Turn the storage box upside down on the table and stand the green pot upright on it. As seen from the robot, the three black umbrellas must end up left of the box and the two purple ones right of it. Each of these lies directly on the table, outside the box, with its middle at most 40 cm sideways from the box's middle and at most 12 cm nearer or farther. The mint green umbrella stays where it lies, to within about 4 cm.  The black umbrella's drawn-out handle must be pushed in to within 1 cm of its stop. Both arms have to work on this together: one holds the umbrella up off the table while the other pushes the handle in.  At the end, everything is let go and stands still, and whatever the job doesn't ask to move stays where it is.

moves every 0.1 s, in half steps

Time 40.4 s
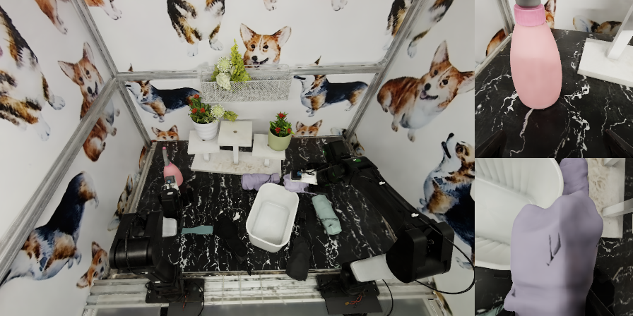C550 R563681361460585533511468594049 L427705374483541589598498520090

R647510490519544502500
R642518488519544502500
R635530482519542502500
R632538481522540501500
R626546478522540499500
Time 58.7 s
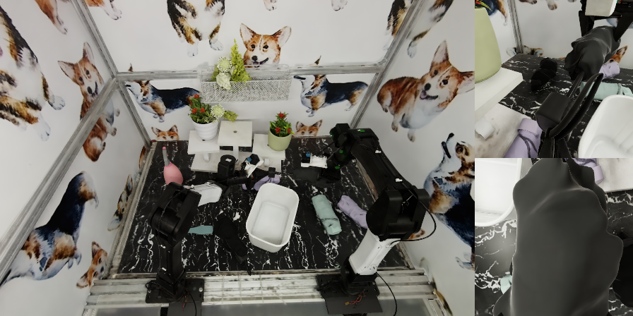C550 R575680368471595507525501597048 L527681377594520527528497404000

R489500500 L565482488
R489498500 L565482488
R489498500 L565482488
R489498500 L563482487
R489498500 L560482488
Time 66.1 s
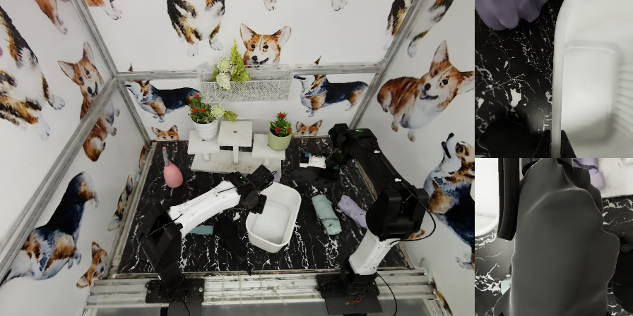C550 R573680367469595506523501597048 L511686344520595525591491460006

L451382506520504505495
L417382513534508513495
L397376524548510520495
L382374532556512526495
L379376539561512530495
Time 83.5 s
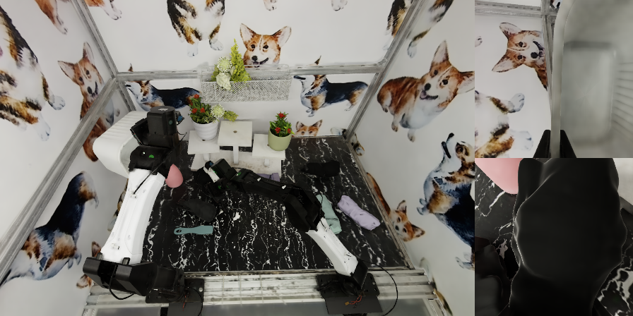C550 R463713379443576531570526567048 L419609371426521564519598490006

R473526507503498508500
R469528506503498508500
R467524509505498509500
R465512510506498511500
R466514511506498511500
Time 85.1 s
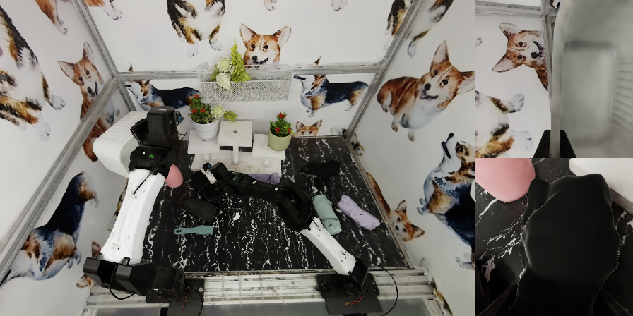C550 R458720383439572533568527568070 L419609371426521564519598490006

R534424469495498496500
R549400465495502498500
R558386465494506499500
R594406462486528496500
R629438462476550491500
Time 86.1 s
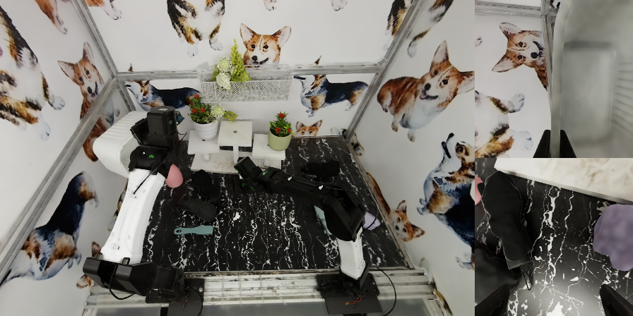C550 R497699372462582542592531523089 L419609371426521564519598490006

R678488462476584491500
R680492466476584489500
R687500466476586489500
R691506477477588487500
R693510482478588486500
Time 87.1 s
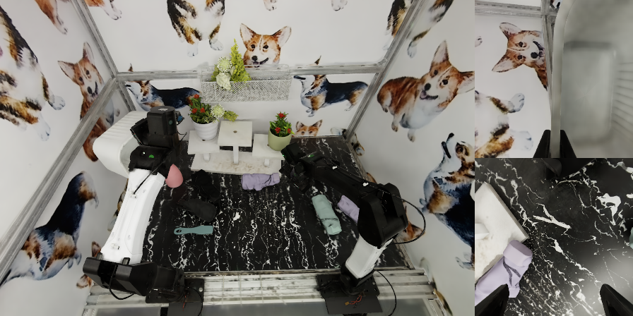C550 R560697380512591539564523427089 L419609371426521564519598490006

R644532561485578480500
R638534563485576480500
R637532560486574478500
R635530557486572478500
R632528553486570478500
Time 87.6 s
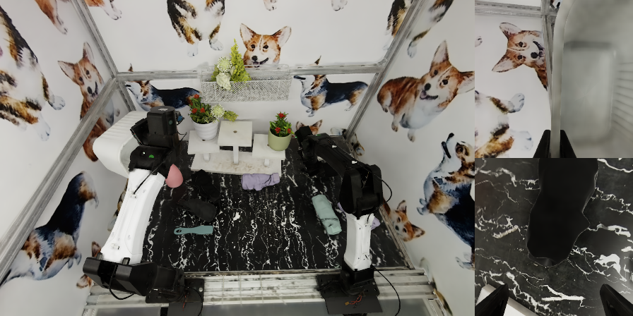C550 R585701402532590528524521405089 L419609371426521564519598490006

R611526531483558479500
R591524508480548480500
R557518475479530484500
R534512458478518486500
R519510449479510488500
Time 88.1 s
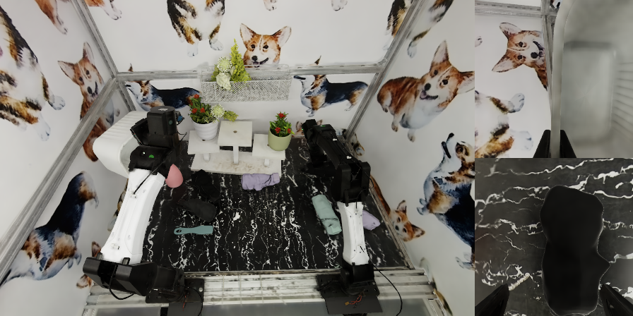C550 R597704411541589519503520402089 L419609371426521564519598490006

R515508456481506489500
R515506463483504488500
R513506466485504489500
R513506466484504491500
R513508466484504491500
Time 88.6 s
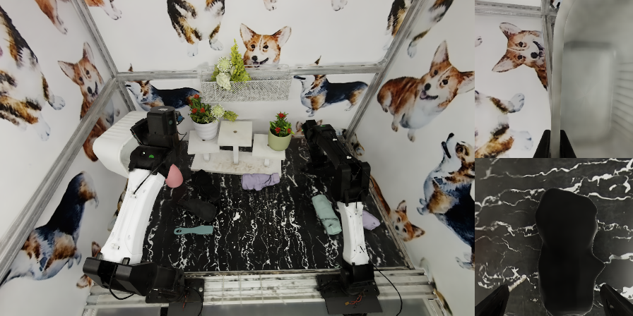C550 R597704410542589518502519402089 L419609371426521564519598490006

R512508468484504491500
R512508468484504491500
R512508468484504491500
R510510467484502491500
R510512467484502491500
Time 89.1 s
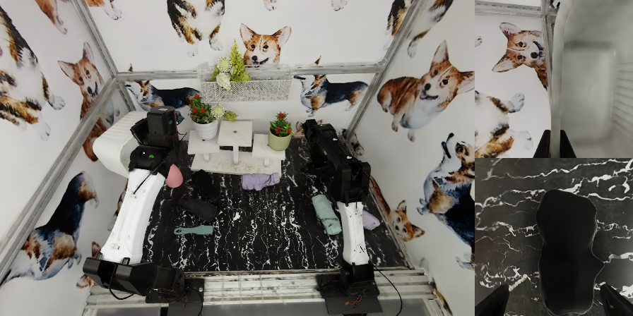C550 R597703410542589518502519402089 L419609371426521564519598490006

R512512468484502491500
R512512468484502491500
R513512466484502491500
R510512467484502491500
R510512467484502491500
R510512467484502491500
R510512467484502491500
R513512466484502491500
R510512469484502491500
R507510475487502494500
R505508480491502496500
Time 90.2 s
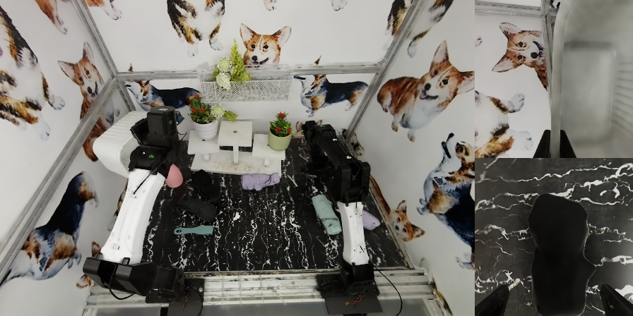C550 R598704408544588514502515401089 L419609371426521564519598490006

R505506485493502497500
R502506486493502497500
R502506486493502497500
R516524485493500497500
R526542486493500497500
R538562489494500495500
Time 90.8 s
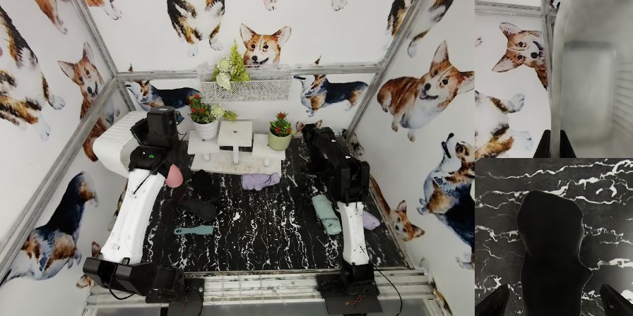C550 R600709405545589510501511401089 L419609371426521564519598490006

R547558499
R543548511
R539542516505498498500
R528530515505496498500
R522528510
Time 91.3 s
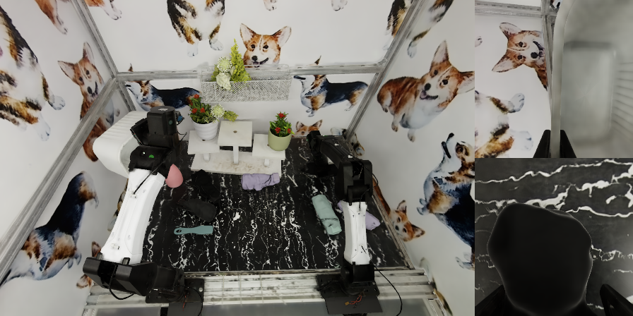C550 R607719406546588511500513401089 L419609371426521564519598490006

R518530504
R517530501
R515524500498498499494
R512520497496498498494
R508518493494498499488
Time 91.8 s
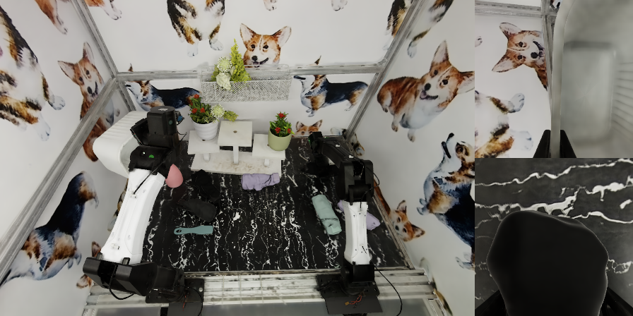C550 R609721408546588514501515401082 L419609371426521564519598490006

R504518491492498499488
R505518489492498499488
R505516489492498499488
R505514489494498499488
R504512491494500499488
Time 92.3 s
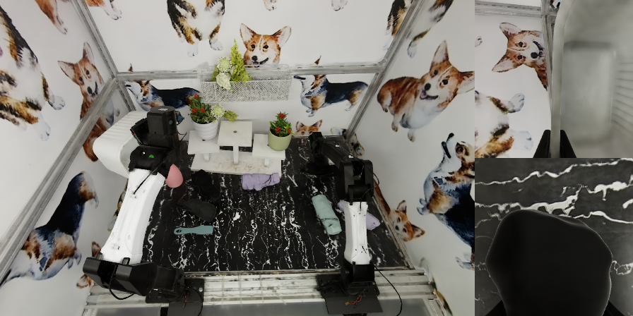C550 R609721408546588514501516401060 L419609371426521564519598490006

R505514489494500499488
R504514486492500499488
R505514485492500499488
R505514485492500499488
R505514485492500499488
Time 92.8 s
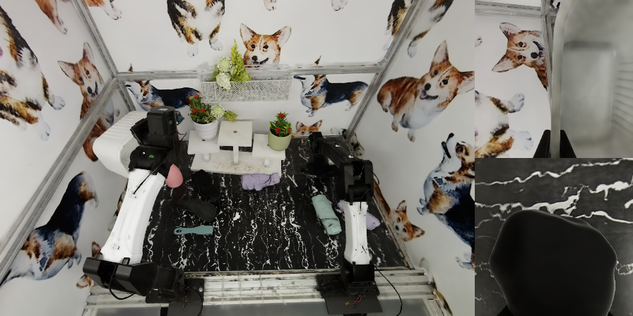C550 R609721409546588515501516401049 L419609371426521564519598490006

R505514485492500499488
R505514485492500499494
R504514486492500499494
R504490486492500499494
R504466486492500499504
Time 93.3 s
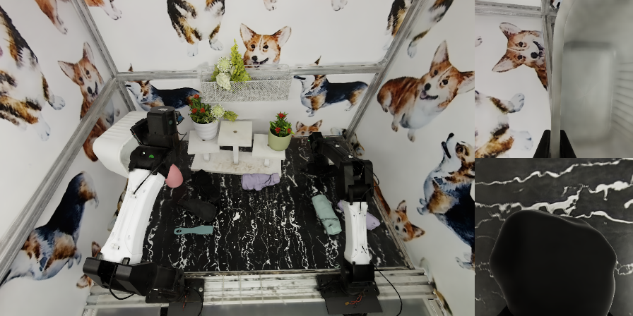C550 R609721408546588514501515401049 L419609371426521564519598490006

R502434481492500499500
R499406482
R491376476502488501500
R481354465506476501500
R467330443508462501500
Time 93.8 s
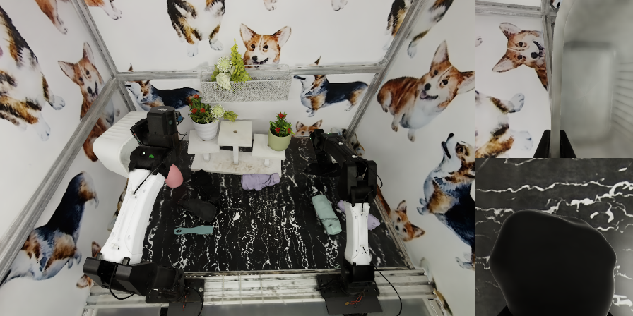C550 R609712401546589508506506400049 L419609371426521564519598490006

R453312430512450503500
R427320428515440507500
R403342428513432506500
R373380436510430507500
R357408442508432506500
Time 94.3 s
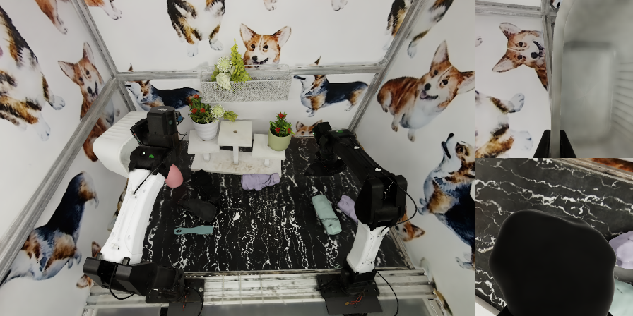C550 R595685386539589526540509409049 L419609371426521564519598490006

R344434451506438505500
R342446457508444506500
R341454463510450507500
R343458464512452508500
R345458465514452508500
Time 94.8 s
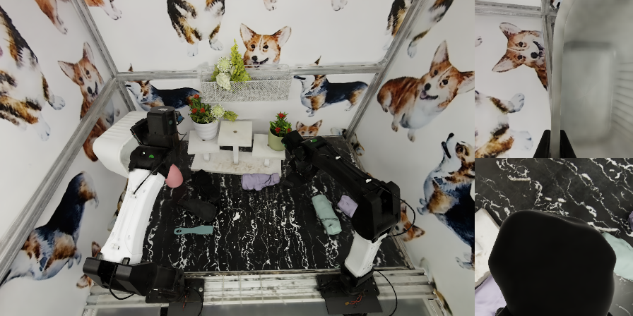C550 R563682377528589536571506430049 L419609371426521564519598490006

R344458466514452508500
R342462475516452509500
R337464481516452509500
R332480496517448510500
R331494504517446510500
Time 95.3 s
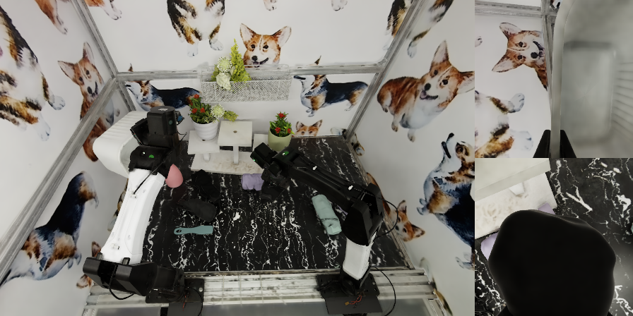C550 R533683370514589544590506457049 L419609371426521564519598490006

R334510517517444510500
R334518528518444513500
R333528543519442515500
R334536550519440517500
R342542558520440518500
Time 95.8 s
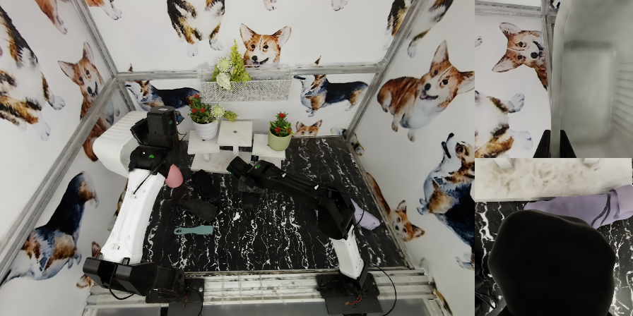C550 R509700373502588547599503489048 L419609371426521564519598490006

R346544564521440521500
R363526559521448523500
R377506554520456524500
R403470539519468526500
R427448530517480525500
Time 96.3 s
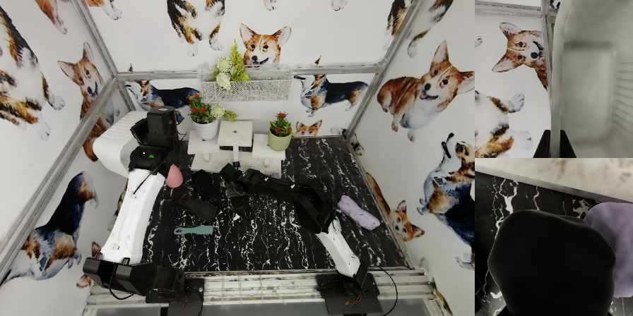C550 R495716379490588547599503514048 L419609371426521564519598490006

R442436522515486524500
R447436520515492524500
R450438519513494524500
R452438518514494522500
R455440517512494521500
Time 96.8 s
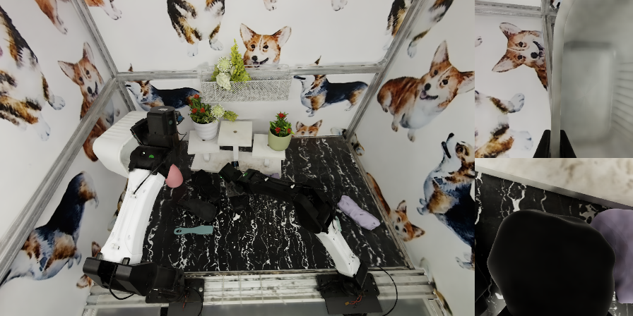C550 R494715380489587548599504516048 L419609371426521564519598490006

R455440517512494521500
R455440517512494521500
R453440516512494523500
R455440517512496523500
R455440517512496523500
R455440517512496523500
R455440517512496523500
R455440517512496523500
R458444516512496521500
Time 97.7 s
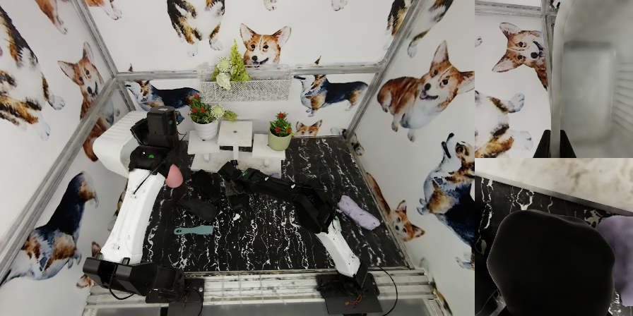C550 R491713381485586549598507517048 L419609371426521564519598490006

R468454512510496516500
R480468504507498510500
R487474499504498506500
R490474498504498506500
R490476498504498506500
R490476498505498504500
R490476498505498504500
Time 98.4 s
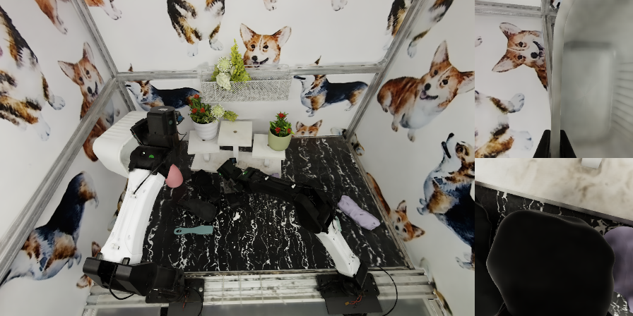C550 R489711382481584551598511518048 L419609371426521564519598490006

R490476498505498504500
R492476499505498504500
R492476499505498504500
R492476499505498504500
R488490501
R487506505
R483522508
R485540509
R486556507
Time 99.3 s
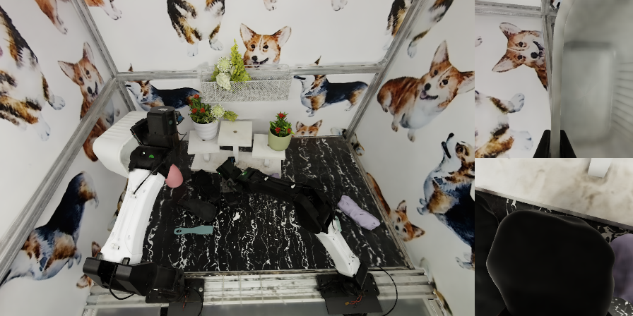C550 R486711384478582554597514519048 L419609371426521564519598490006

R489572506
R493564501
R496546498
R499526497499498497524
R499518497498498499524
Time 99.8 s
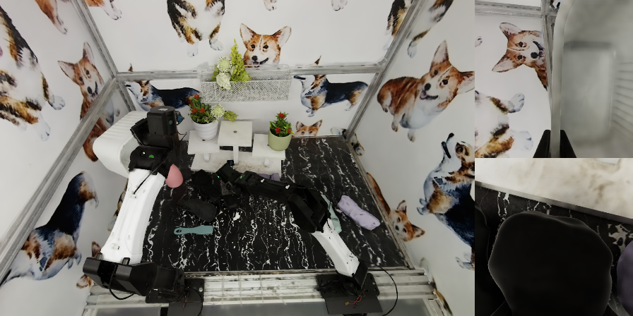C550 R485717385478582553597514519063 L419609371426521564519598490006

R500520496499498497516
R505524494495500496500
R507524490494500493500
R509526491494500493500
R511504485494500493500
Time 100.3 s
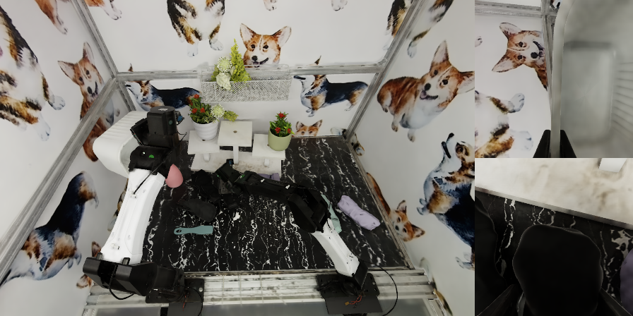C550 R484716386477580555597515519071 L419609371426521564519598490006

R514484478494498493500
R522454471493500492500
R526424466494500493500
R537414471498486486500
R550420477499474478500
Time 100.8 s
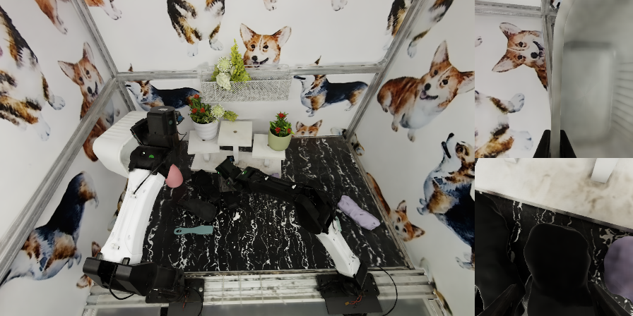C550 R486705383477581554597513522071 L419609371426521564519598490006

R565454483496454461500
R572488487494436447500
R583514496492424439500
R593524498491416437500
R594520497492410439505
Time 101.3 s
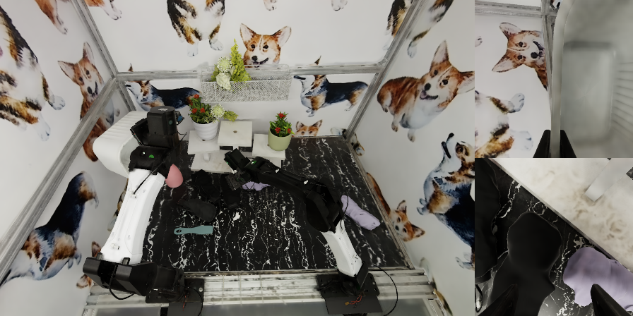C550 R497701385480586547582488556072 L419609371426521564519598490006

R591514493493406444505
R588512490493402448500
R589518488490400449500
R591526484488398453500
R592530482488396455500
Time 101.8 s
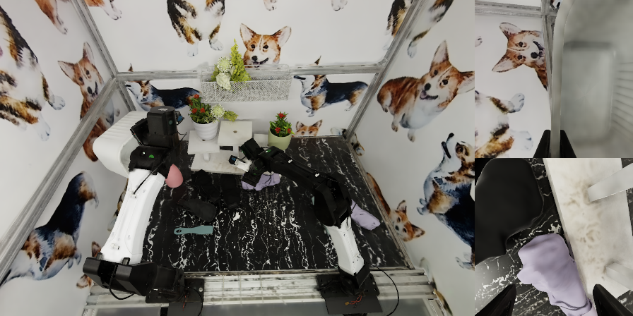C550 R511700390481591538535470589075 L419609371426521564519598490006

R581528477486406463500
R567524473485418469500
R544520465485442480500
R525516463485462489500
R517514464485480493500
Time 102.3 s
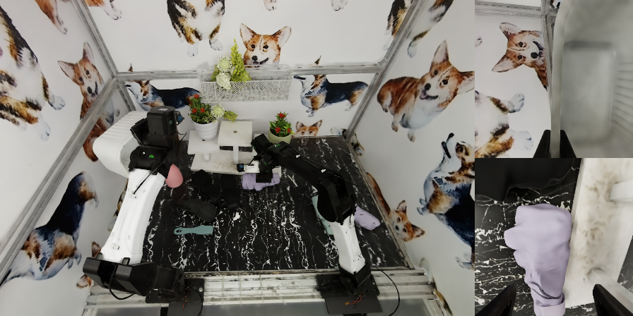C550 R519702391481593531495468595075 L419609371426521564519598490006

R515512467485488495500
R517512468485494495500
R517512468486496498500
R516512470486498498500
R516512470486498498500
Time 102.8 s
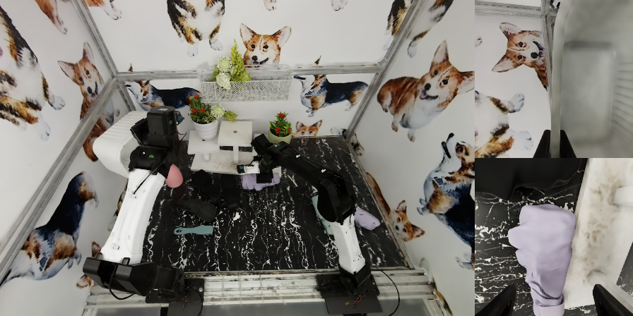C550 R519702391481594530492468595075 L419609371426521564519598490006

R517512473486498498500
R515512472486498498500
R517512473486500498500
R517512473486500498500
R517512473486500498500
R517512473486500498500
R517512473486500498500
R517512473486500498500
R516512474488500497500
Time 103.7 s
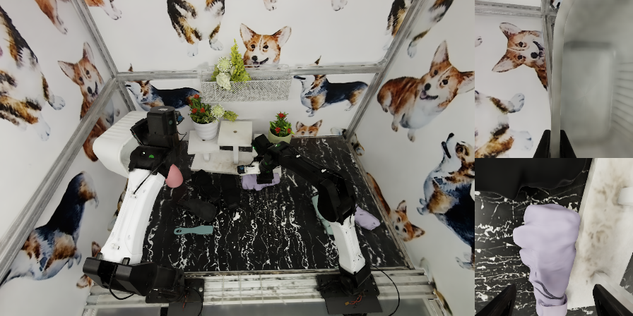C550 R520702389481594527491471595075 L419609371426521564519598490006

R514510480490500498500
R508506486495500498500
R504504491
R503504493
R502504495
R502506495
R502506495
R502506495
R499526502
R494546508
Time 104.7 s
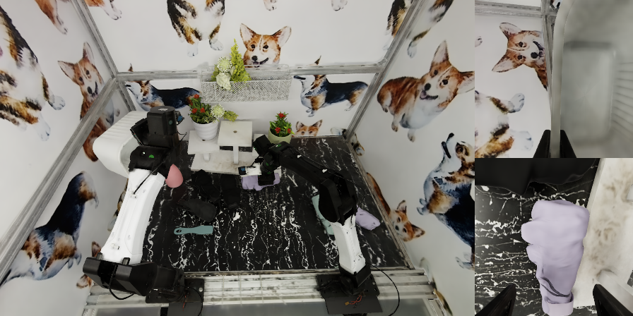C550 R521703387481595525491473596075 L419609371426521564519598490006

R488568517498498499500
R482588525
R482600525
R485608519495498498500
R489592515495498498500
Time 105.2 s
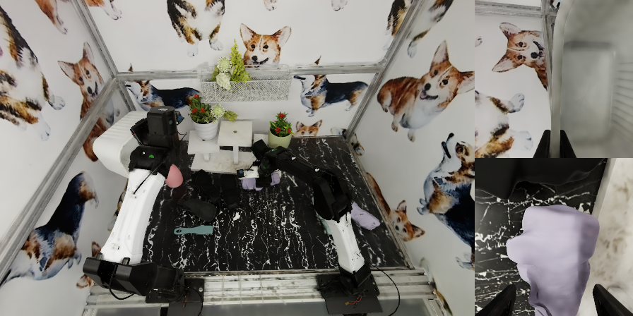C550 R519713390481595525491473596075 L419609371426521564519598490006

R489574515
R490566513
R491566511
R494560508495500498494
R497554503495500496494
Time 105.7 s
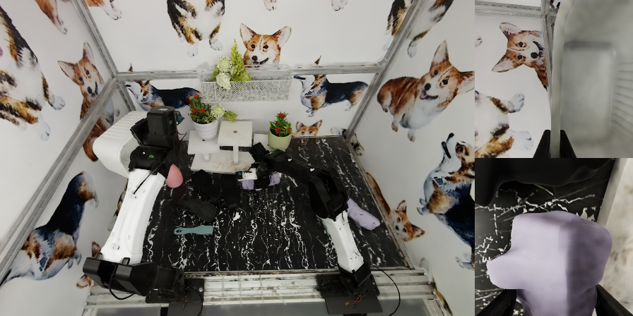C550 R517718392480595526491472596072 L419609371426521564519598490006

R497546501495500496488
R498538504496498498488
R498536504496498498488
R499538502495498496488
R498538499495500496488
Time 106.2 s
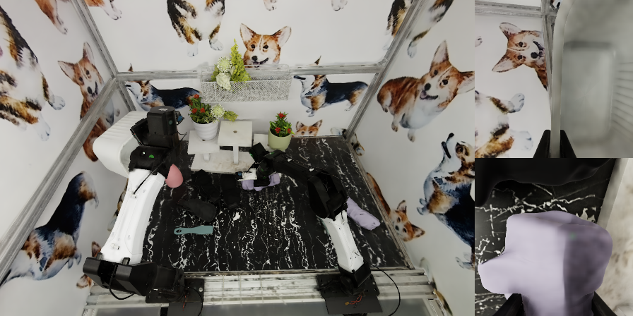C550 R517718393480594526491472596052 L419609371426521564519598490006

R499538497495500496488
R499538497495500496488
R499538497495498496488
R501538498495498496494
R499538497495498496494
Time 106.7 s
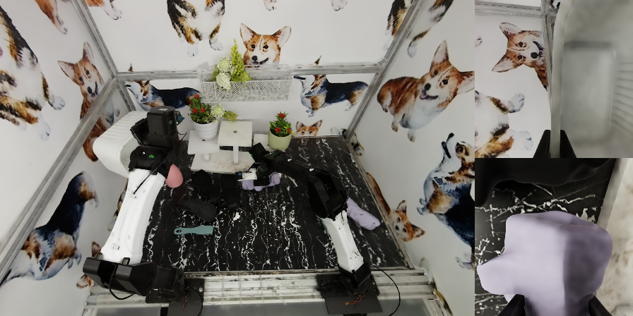C550 R517718393480594526491472596048 L419609371426521564519598490006

R499538497495498496494
R499538497495500496504
R499538497495500496500 L523508497500506500495
R499538497495500496500 L546516495500512500495
R499538497495498496500 L584532490500522500495
R499538497495498496500 L606538484500528500495
R501514498495498496500 L616540482503528499495
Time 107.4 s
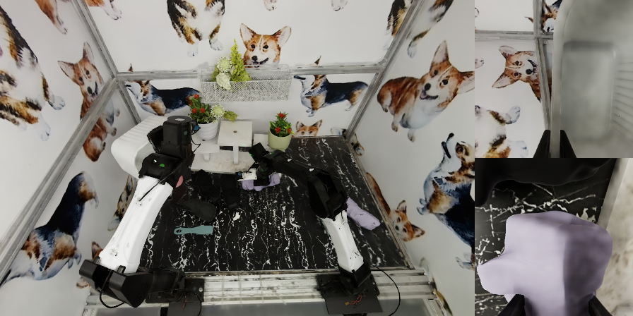C550 R517718393480594526491472596048 L434615370437523574516597484006

R501492498495500496500 L616538482505528498495
R509462495495500496500 L612540481507524499495
R517436492 L609542482505524498495
R550426481498504499500 L609542482506524496495
R581416471502510501500 L609540482506524496495
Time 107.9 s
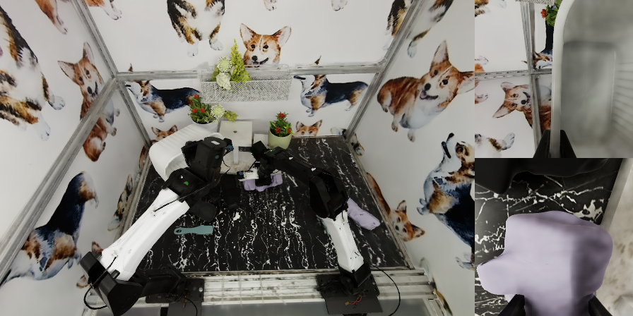C550 R521715389483596521491478597048 L460625367458523588512597480006

R618416459505516502500 L608544481508524497495
R634422456509518504500 L609546483506524496495
R636442461511518505500 L608550485506524496495
R633460473511518505500 L611552489506524496495
R633476492511516505500 L613562492505524498495
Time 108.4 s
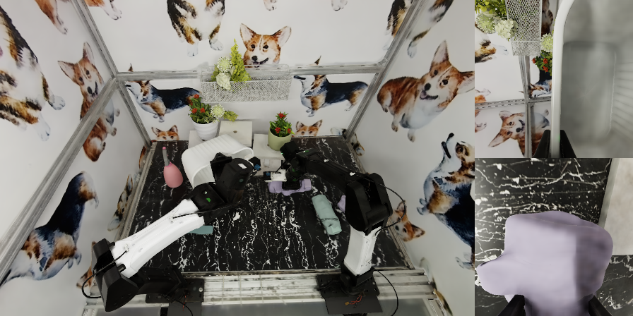C550 R551706378487597521506479598048 L484635362479522595509597479006

R636484509512516503500 L615568493503526499495
R637492527512514503500 L617568494503528499495
R637498538512512503500 L618566492503530499495
R630504548512508503500 L622568492503534497495
R625510554512506503500 L625570491503536497495
